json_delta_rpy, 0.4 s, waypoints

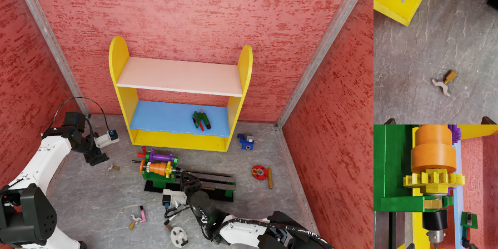R 296 -27 154, 87 45 -22, 26 -3 97, 46. L 384 315 176, 38 -22 -90, -82 -53 -22, 72. Camera -60 -33 882, 66 0 -75, 4 -100 3

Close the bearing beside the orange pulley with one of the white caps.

{"right": {"rotation": {"roll": 0.1, "pitch": 0.4, "yaw": 0.1}}, "left": {"position": {"x": -1.4, "y": 14.2, "z": -38.7}, "rotation": {"roll": 9.7, "pitch": 13.5, "yaw": -18.2}}}
